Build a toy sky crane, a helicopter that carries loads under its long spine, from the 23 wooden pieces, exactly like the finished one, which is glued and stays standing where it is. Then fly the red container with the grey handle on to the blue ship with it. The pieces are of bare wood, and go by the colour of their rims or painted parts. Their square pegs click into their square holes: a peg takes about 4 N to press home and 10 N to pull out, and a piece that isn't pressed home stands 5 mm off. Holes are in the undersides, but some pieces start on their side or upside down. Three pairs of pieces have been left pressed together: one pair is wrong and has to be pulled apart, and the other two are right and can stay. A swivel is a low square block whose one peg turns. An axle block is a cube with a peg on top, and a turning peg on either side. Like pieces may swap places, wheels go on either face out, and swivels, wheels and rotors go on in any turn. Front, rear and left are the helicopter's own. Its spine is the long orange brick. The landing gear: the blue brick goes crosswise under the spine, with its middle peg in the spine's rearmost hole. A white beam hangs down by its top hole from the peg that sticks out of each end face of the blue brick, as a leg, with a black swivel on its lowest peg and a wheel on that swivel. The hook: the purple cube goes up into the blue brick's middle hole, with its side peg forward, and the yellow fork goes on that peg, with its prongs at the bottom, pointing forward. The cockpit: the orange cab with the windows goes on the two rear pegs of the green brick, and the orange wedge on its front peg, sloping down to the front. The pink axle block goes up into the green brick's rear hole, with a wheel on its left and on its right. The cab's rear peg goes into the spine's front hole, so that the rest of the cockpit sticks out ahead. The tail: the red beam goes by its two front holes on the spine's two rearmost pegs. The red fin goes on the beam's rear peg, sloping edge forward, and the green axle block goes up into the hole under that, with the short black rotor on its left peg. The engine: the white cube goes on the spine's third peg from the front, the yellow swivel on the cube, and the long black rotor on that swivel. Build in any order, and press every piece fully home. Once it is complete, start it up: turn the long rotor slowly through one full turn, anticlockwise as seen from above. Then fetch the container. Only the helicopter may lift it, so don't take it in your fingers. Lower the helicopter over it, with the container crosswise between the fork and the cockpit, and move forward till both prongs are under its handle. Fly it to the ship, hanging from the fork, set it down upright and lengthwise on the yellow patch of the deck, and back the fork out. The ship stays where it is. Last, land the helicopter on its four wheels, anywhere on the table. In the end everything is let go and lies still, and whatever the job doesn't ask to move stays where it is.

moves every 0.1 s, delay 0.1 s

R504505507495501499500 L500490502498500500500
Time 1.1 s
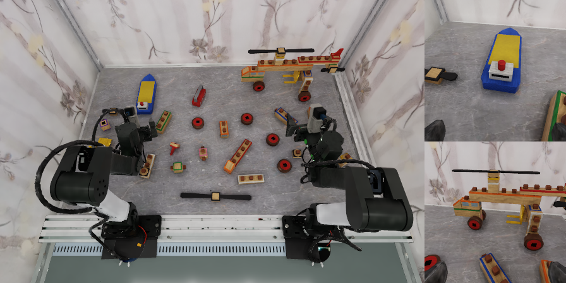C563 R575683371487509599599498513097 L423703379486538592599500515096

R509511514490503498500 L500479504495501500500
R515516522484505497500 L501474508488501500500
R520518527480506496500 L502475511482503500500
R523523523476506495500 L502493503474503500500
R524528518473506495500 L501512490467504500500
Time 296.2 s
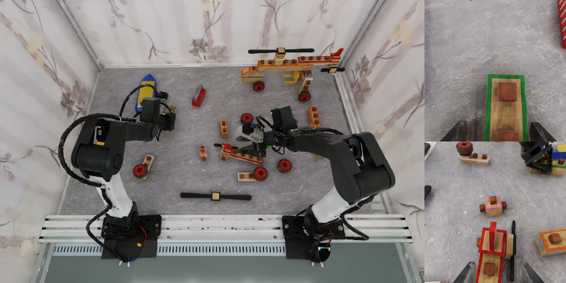C563 R517701348413548508507497600042 L449718393517571569597499478057

hold
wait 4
L500500499500500500460
L499500500500500500460
L499500500500500500461
L499501499500500500470
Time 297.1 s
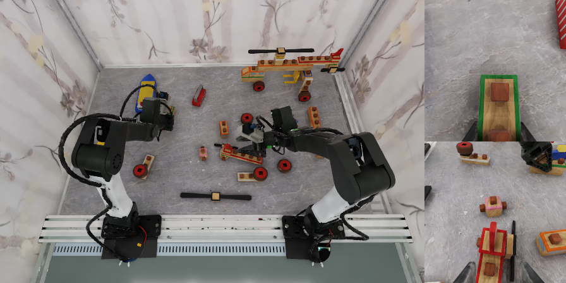C563 R517701348413548508507497600042 L449718393517571569597499477031

L499500499500500500470
L499501499500500500470
L499488499
L498476499
L504470492497497499490
L511464486495495498490
L519468477492490497490
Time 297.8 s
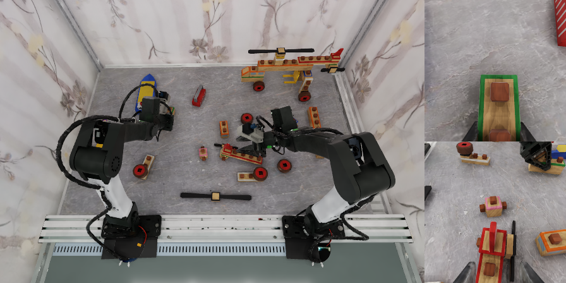C563 R517701348413548508507497600042 L450716391517573567597498478031

L522478468489487497490
L516489468488486498490
L509493464488483500490
L505491462489481501490
L505487463491481501490
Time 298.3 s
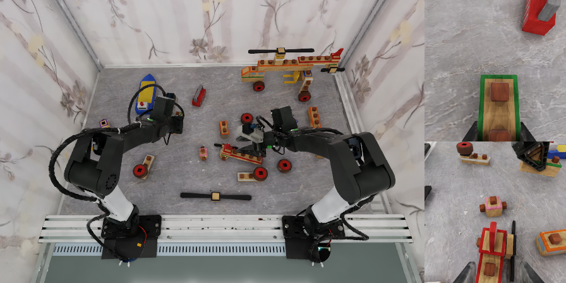C563 R517701348413548508507497600042 L460711380514580558599492488031

L503484460493480502490
L498485458493479504490
L496485456494479505490
L491490453496478506490
L487494452498477508490
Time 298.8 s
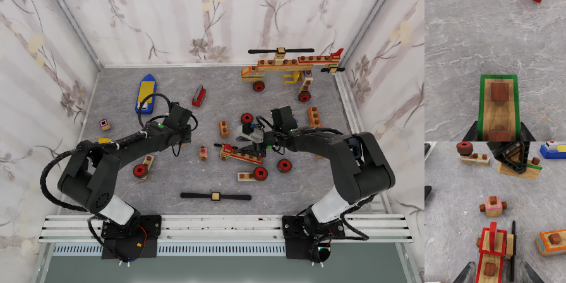C563 R517701348413548508507497600042 L466708365504585552600493505031

L483498452499477509490
L477506450501476511490
L472509451503476512490
L469508456506478512490
L466503458511479511490
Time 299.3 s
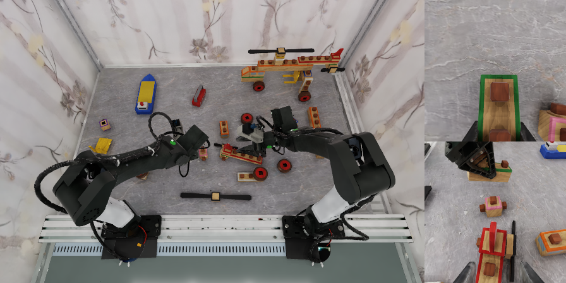C563 R517701348413548508507497600042 L467710347489585551597498525031

L465498462515480511490
L467495471515483510490
L467496479516485509490
L467498484516487509490
L470497488513490509490
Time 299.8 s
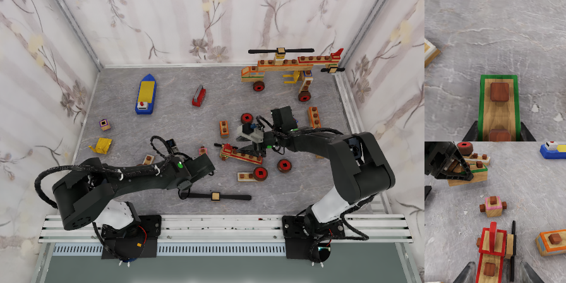C563 R517701348413548507507497600042 L463713334477578558592497540031

L475499494510493508490
L478502499507495508490
L479505499505497509490
L482506499504498510490
L484503500503499509490
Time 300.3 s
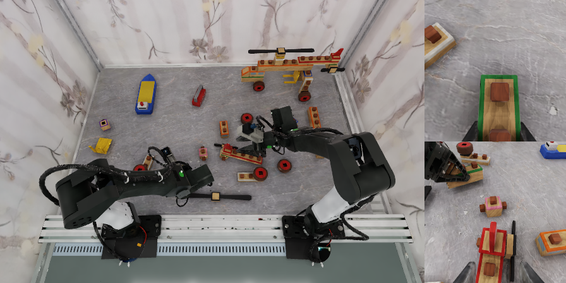C563 R517701348413548507507497600042 L460716332473574562589494546031

L484503500503499509490
L483503500503499509490
L483505499503499510490
L483504498501499509490
L483503496500499509490
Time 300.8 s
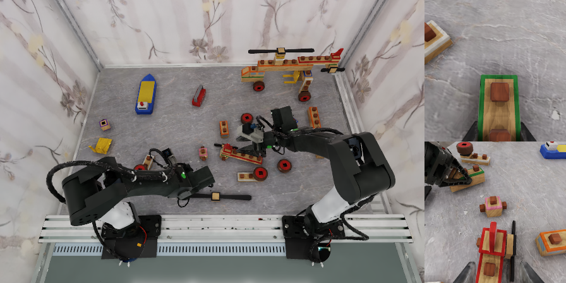C563 R517701348413548507507497600042 L460718333473571565589493545031

L483503495499499508490
L483503495499499508490
L482503495498499508490
L482502494498499508490
L483502494498499508490
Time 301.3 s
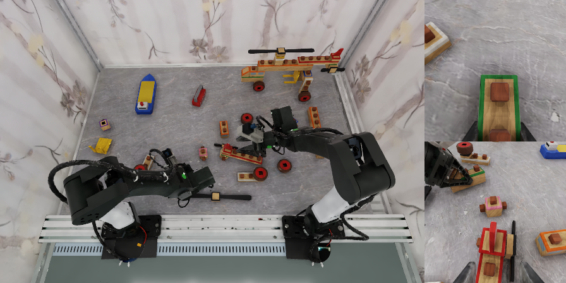C563 R517701348413548507507497600042 L460718334473570565589492545031

L484502494498500508490
L484503494498500508490
L484503494497500508490
L484503494497500508490
L485503494497500508490
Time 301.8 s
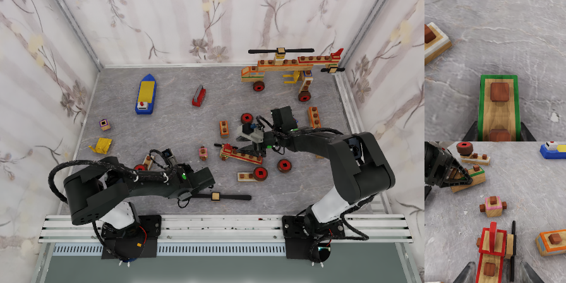C563 R517701348413548507507497600042 L460718334473570566588491546031

L485503494497500508490
L485503494497500508490
L484503494497500508490
L485503494497500508490
L485503494497500508490
L485503494497500508490
R513494500 L492501497498500504519
R527487499 L500500500500500500519
R524487499 L500500500500500500518
R528489493502503500500 L508490496
R530495485502505500500 L511483491
R537500481500508501500 L513477487
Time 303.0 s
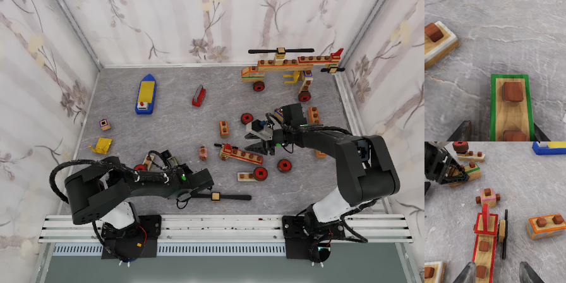C563 R527698349413548512511496599042 L458719331470570565589495546049

R538507480499510501500 L511465492502499497500
R532511479499510501500 L506455497502498496500
R518509482499505500500 L503450507500499497508
R507504489 L504449515498500499508
R500499495 L503463513497501501505
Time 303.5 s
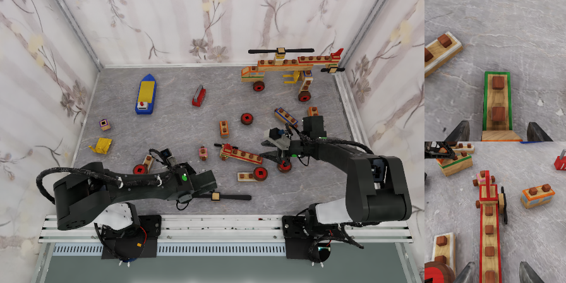C563 R539701344415549522524498597042 L462707330472570566588491546055

R499499495 L512469514493503502500
R499499495 L522472514490506502500
R499500495 L532468519489506501500
R499499495 L525476513491505501500
R499500495 L525483513490506501500
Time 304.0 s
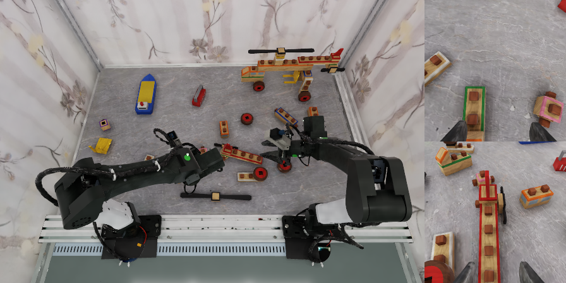C563 R539701344415548523524496597042 L470695338473575561589496545057

R500501496 L526487516488507501500
R500502497 L535485523487508499500
R500502498 L528486518490507498500
L528488518490508498500
L528491520489508498500
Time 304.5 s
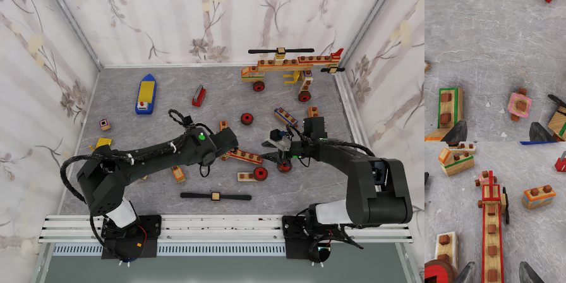C563 R539701343415548522524497597042 L479694344474581552592503540057

L536491528488509497500
L528492522491507496500
L526493522491509496500
L526494524491510496500
L533494533490510494500
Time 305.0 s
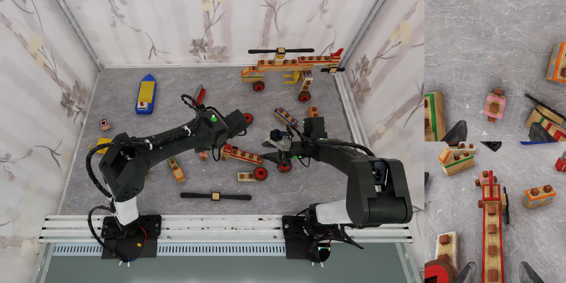C563 R539701343415548522524497597042 L490694353478588542594508532057

L526494525492508495500
L524497524492510494500
L523500525492511494500
L528502534492512492500
L522501527494509493500
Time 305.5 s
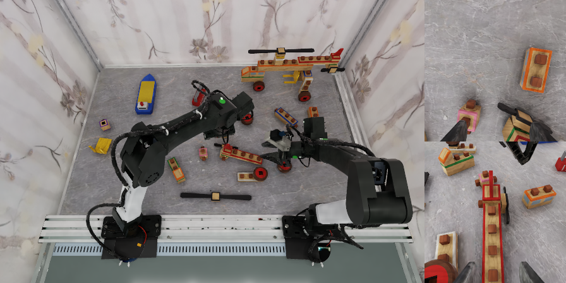C563 R539701343415548522524497597042 L498697363484593534597508523057

L519504523495509493500
L517505520496509493500
L519505523497509492500
L518505524498508492500
L517501521499507492500
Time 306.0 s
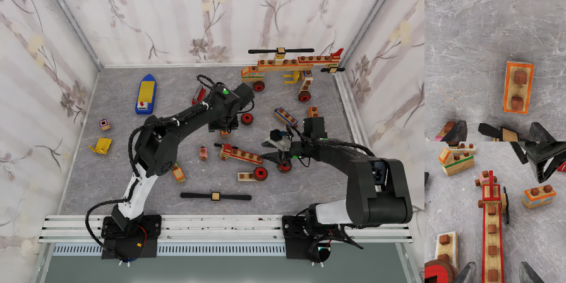C563 R539701343415548522524497597042 L503705371489596526599507515057

L516497518501506492500
L514495516502504493500
L513495515503503493500
L512496516504502493500
L511496515504502493500
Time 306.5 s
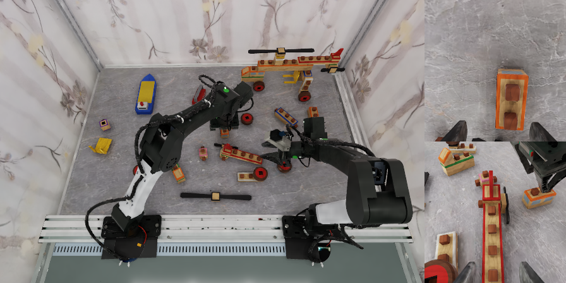C563 R539701343415548522524497597042 L505709374492597523599506510057

L510497515504502494500
L509499514503502495500
L507499512502502495500
L507496511502501495500
L508492511503501495500
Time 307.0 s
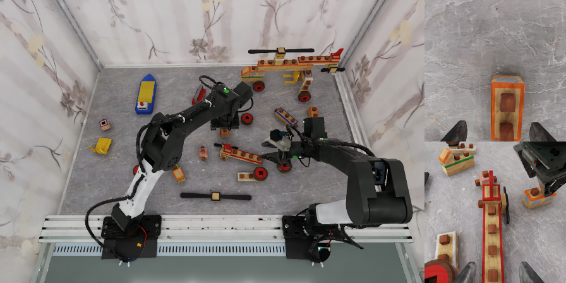C563 R539701343415548522524497597042 L505711375493597523599505509057

L508491510503501495500
L508491510504501495500
L508491510504501495500
L507491509503501495500
L506492507503501496500
L504492505502501497500
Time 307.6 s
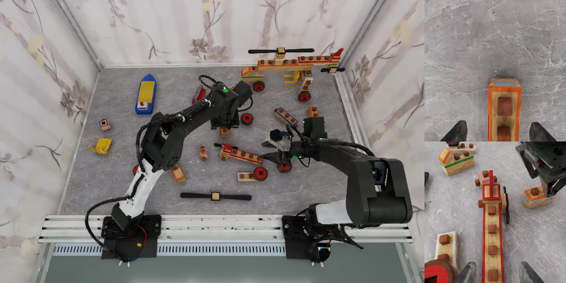C563 R539701343415548522524497597042 L506711376496597523600502509057

L503494503
L502494501
L501496501
L500497500
L500497500
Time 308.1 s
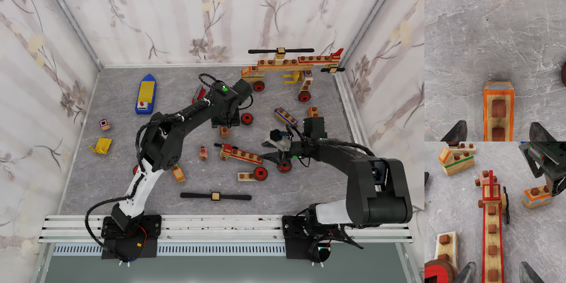C563 R539701343415548522524497597042 L507710377498597525600500508057

L500497500
L500498500
L499498499
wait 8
L499508503500499500500
L499515505500498500500
L499517506
L500520507
L500523506
L500526505
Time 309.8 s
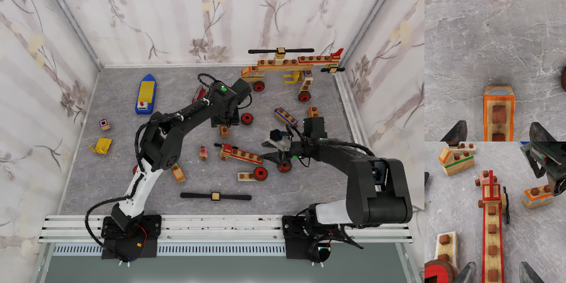C563 R539701343415548522524497597042 L507711379499597526600499509057

L500527503
L500526504
L500528503
L499531503498499502500
L498534502497499503500
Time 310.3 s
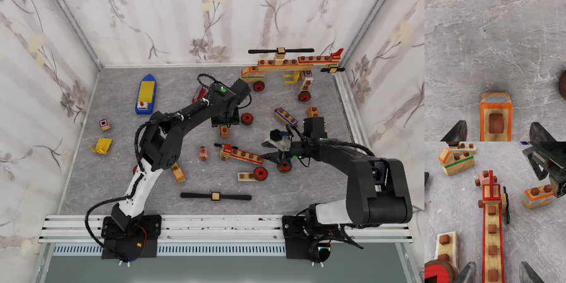C563 R539701343415548522524497597042 L507712380500596528600497509057

L498533502497500503500
L498530502497500503500
L498527501497500503500
L498525500497500503500
L498525499497500503500
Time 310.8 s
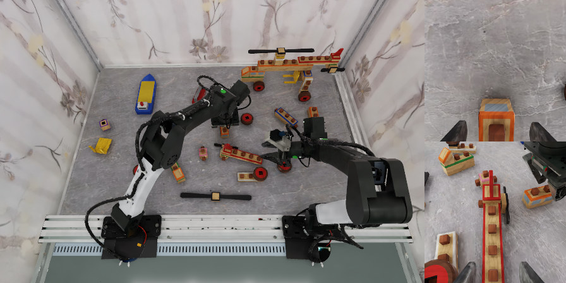C563 R539701343415548522524497597042 L507714381500596528600497510057

L498524499497500503500
L498525499497500503500
L498522499497500503500
L498514499
L500504500
L501497501
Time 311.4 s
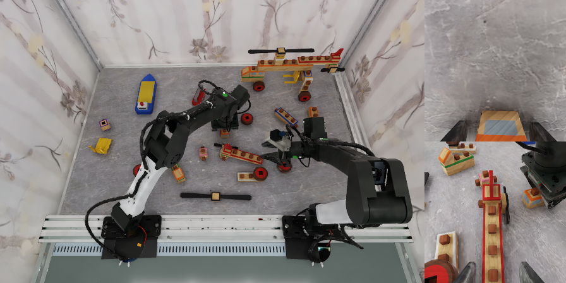C563 R539701343415548522524497597042 L507721380497597525600500510057

L501497501
L501496501
L501497501
L501497501
L501497501
L501497501
L501497501
L501497501
L500497501
L500498501500499499500
L500498501
L500498501
L500498501
L500498501
L501498501
L501498500
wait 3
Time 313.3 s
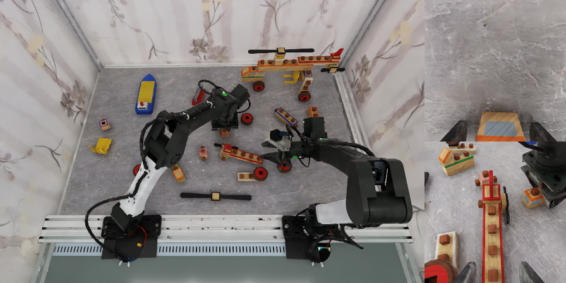C563 R539701343415548522524497597042 L507721381498597525600500510057

L500500499500500500460
L500500500500500500460
L500500500500500500460
L500500500500500500470
L500500500500500500470
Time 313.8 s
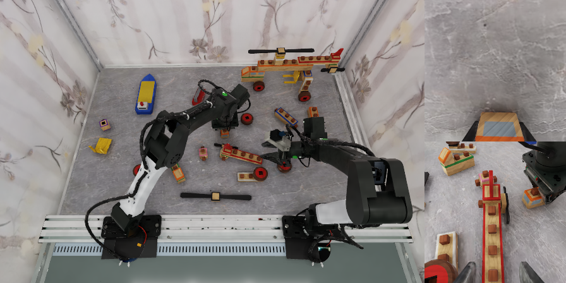C563 R539701343415548522524497597042 L507721381498597525599500510031

L500500500500500500470
L500487500
L499475500
L488465498499498498490
L475461494497496497490
L462464489496494497490
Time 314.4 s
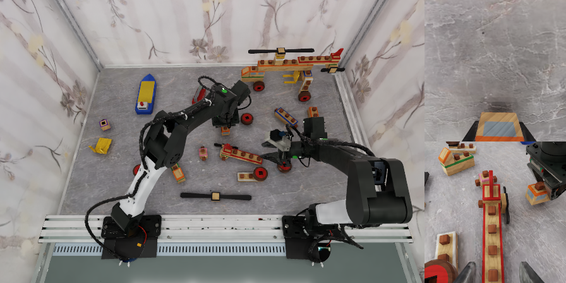C563 R539701343415548522524497597042 L506714382499597525599498511031

L456469486495494496490
L457476483495494495490
L472487485496496496490
L475491483496497496490
L474491481496497495490
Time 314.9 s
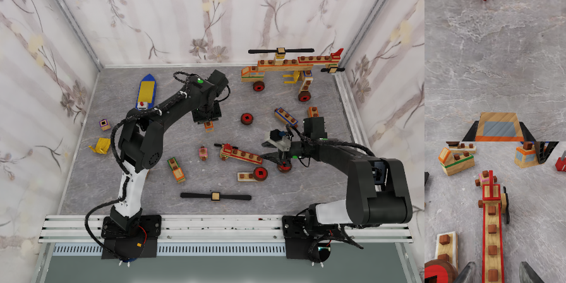C563 R539701343415548522524497597042 L490705378501598520598494521031

L467490477496495494490
L475488486499496495490
L477488486500496494490
L478492482499497493490
L471496473497496493490
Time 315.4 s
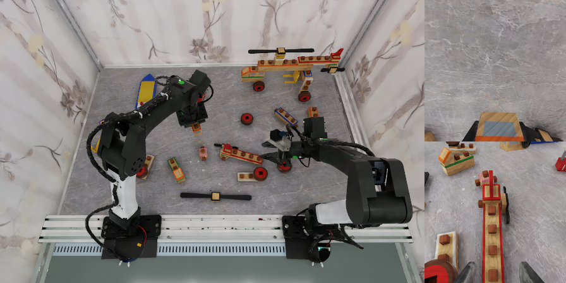C563 R539701343415548522524497597042 L478701372505598517595490528031

L478495481498497495490
L480496480499497494490
L480499477499497493490
L473503467497496493490
L480500478498497495490
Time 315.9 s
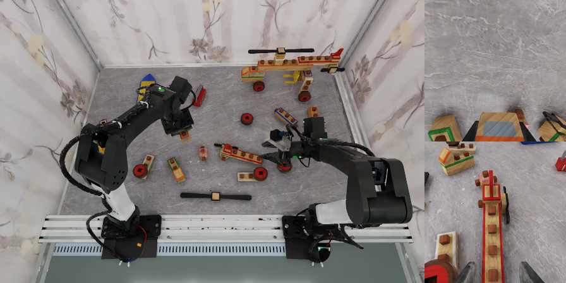C563 R539701343415548522524497597043 L465700361511599513591485538031

L484501478499497494490
L485505474499497494490
L479509465497496493490
L484505474498497494490
L489505479499498494490
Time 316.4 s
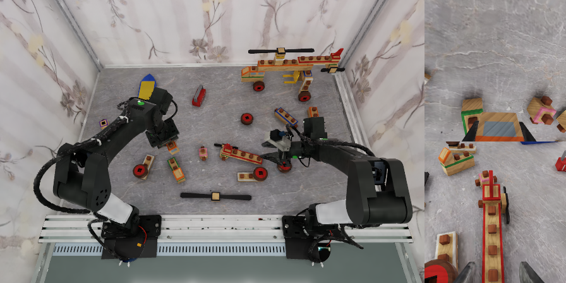C563 R539701343415548522524497597042 L456701352516598512587481545031

L493508481499499495490
L493511479498499496490
L494509481499500496490
L496507486499500496490
L499508490500500497490
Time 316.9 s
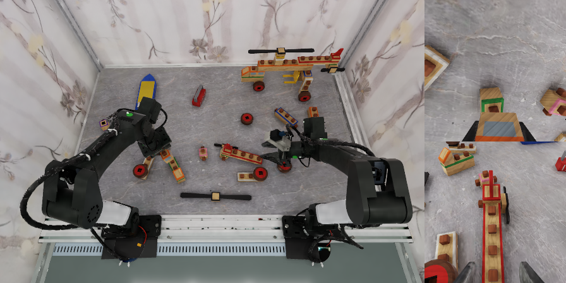C563 R539701343415548522524497597042 L451703344520597512584477549031

L502510493
L504512494
L505512495
L506511496
L506509496
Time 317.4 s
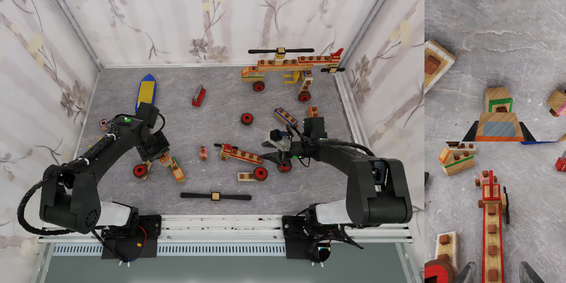C563 R539701343415548522524497597043 L451705342521597512583476550031

L506507497
L505505497
L504504497
L504505496
L504505496
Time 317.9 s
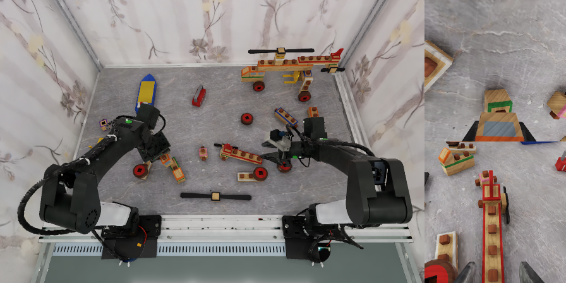C563 R539701343415548522524497597043 L451706343521597513583475550031

L504504496
L503501498
hold
hold
hold
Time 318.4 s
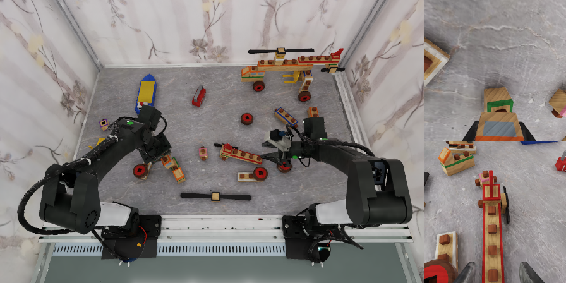C563 R539701343415548522524497597043 L452707342522597512583475549031

hold
L502503499499500499490
L503505498
L503505499
L503505499
L503505500
L504507499
L504508498499499499490
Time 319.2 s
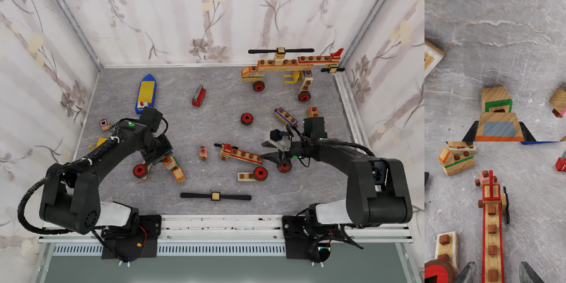C563 R539701343415548522524497597043 L454708341523597512583474549031

L503506499
L501504500
L501502501
L500502501
L500502501
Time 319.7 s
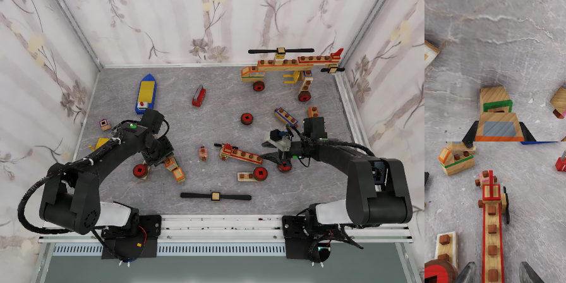C563 R539701343415548522524497597043 L454710340524596512583473550031

L500502500
L500503500
L500502500
L500502500
hold
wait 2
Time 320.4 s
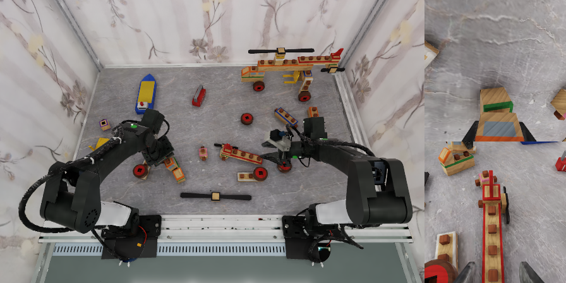C563 R539701343415548522524497597043 L455710340524597511583474550031

hold
L502500500
L504501499
L505501499
L505500499
L504501499
L504501499
L502501499
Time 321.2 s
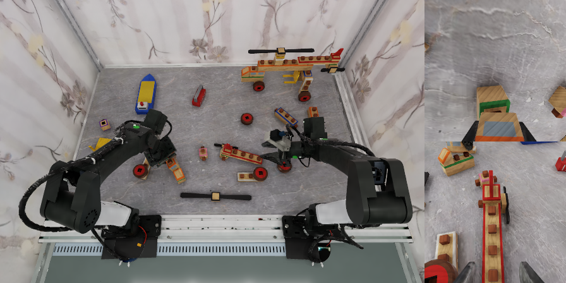C563 R539701343415548522524497597043 L457710340524596511583473550031

hold
hold
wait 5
L501500499500503501490
L503500499501506502490
L504501499500506501490
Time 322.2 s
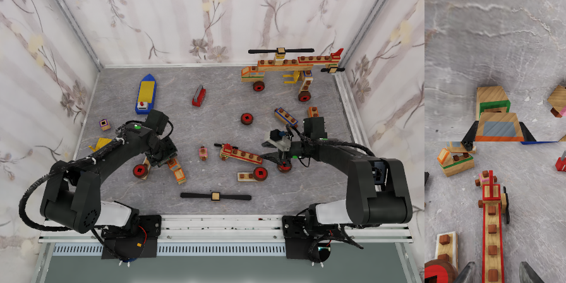C563 R539701343415548522524497597043 L458711340524596511583474549031

L503502499500505501490
L502501500501503500490
L501501501
L502501501502503503490
L502502501503503506490
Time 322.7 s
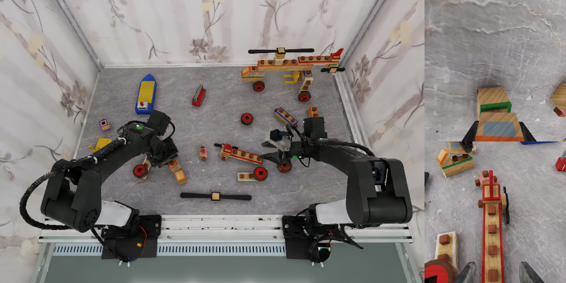C563 R539701343415548522524497597043 L458711339523597510584475547031

L502502501504502511490
L501502501505501514490
L501502501505500516490
L500502502506499517490
L499503502506498519490
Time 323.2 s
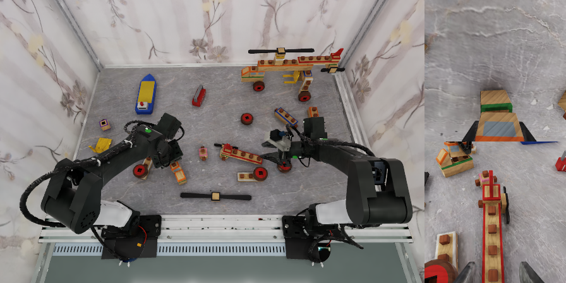C563 R539701343415548522524497597043 L459711339508598517589485542031

L499503502506497519490
L497508498502497514490
L494512495498497509490
L494514493496497505490
L494515492495498503490
